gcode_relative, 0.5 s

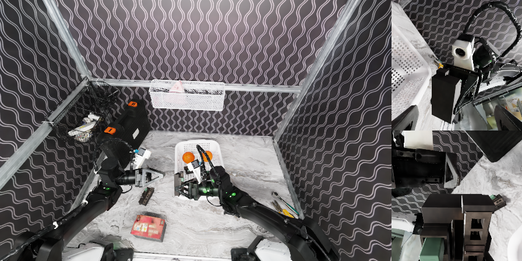R 220 10 222, 16 96 -25, 62 -29 -73, 41. L 249 87 273, 8 -100 -3, -54 -7 84, 81. Camera -74 -43 884, 68 -2 -73, -1 -100 1

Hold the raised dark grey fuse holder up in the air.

T1 G91 G1 X-8.6 Y6.0 Z7.3 A4.1 B2.6 C2.7 S0.0
T2 G91 G1 X-3.2 Y-5.8 Z6.3 A-0.7 B-1.7 C-4.2 S82.3
